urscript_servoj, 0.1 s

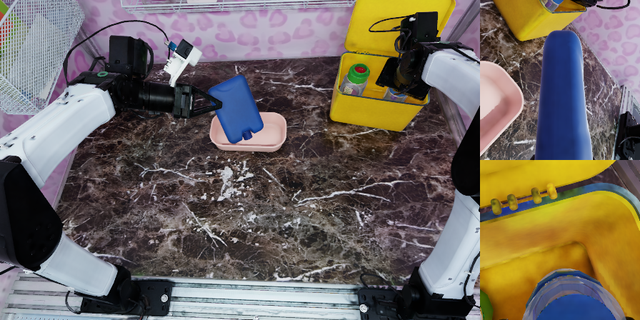R joints -2 120 95 -32 16 23, 522 -365 111, 50 -30 -81, -50 -87 2, 65. L joints -8 98 77 -33 62 5, 372 99 232, 14 -91 -39, -64 -38 67, 25. Camera -4 -8 699, 46 9 -88, 4 -100 -8
servoj([-0.0267, 2.0893, 1.6587, -0.5657, 0.2840, 0.4100]) # right
rq_move(75) # right
servoj([-0.1450, 1.7150, 1.3485, -0.5800, 1.0789, 0.0858]) # left
rq_move(187) # left

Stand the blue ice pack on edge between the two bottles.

servoj([-0.0020, 2.0018, 1.7159, -0.7395, 0.2641, 0.4530]) # right
servoj([-0.2000, 1.6162, 1.2133, -0.3657, 0.9488, 0.0776]) # left
rq_move(255) # left
